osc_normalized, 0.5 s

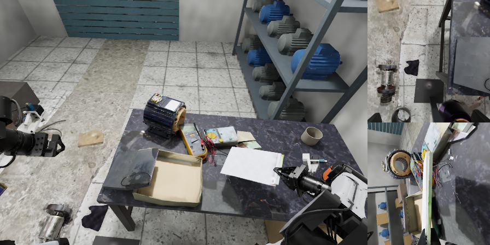R 271 -407 183, 68 58 -46, -23 -42 -87, 4. L 278 368 283, 46 -1 -89, 0 -100 1, 94. Camera -71 -63 801, 67 -1 -74, 2 -100 2

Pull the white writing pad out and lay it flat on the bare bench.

[0.024, -0.272, -0.243, -0.033, 0.018, -0.044, 1.00, 0.000, 0.000, 0.000, 0.000, 0.000, 0.000, -0.99]
